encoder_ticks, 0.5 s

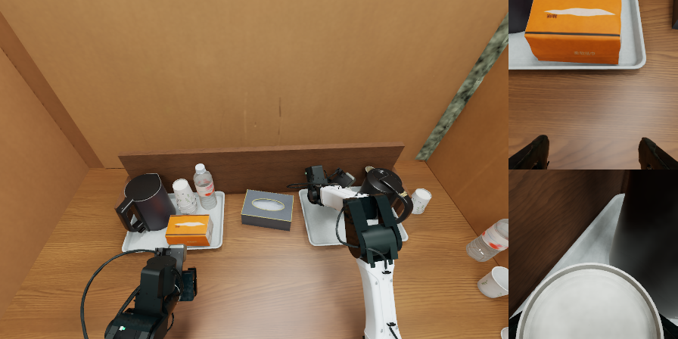R joints 9 136 93 -16 53 49, 536 -311 60, 43 -75 -51, -86 -52 4, 59. L joints -10 33 28 -41 -8 -7, 216 233 153, 71 1 -70, 1 -100 0, 54. Camera -43 31 820, 69 0 -73, -2 -100 -2
2146,3590,3112,1862,2648,2609,59,1932,2423,2367,1587,1960,1964,54

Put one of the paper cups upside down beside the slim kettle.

2146,3594,3109,1875,2649,2609,52,1932,2423,2367,1587,1960,1964,54
